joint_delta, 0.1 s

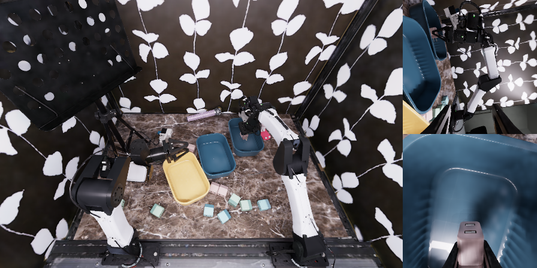R joints 12 148 141 -66 -1 -4, 552 -188 61, 27 7 -96, 26 -97 1, 28. L joints -4 104 37 75 71 -88, 355 120 194, 26 -96 3, -15 -1 99, 54. Camera -59 59 789, 64 -1 -77, 0 -100 1

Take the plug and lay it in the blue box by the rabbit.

R501520498498501502472 L500500500500500500501
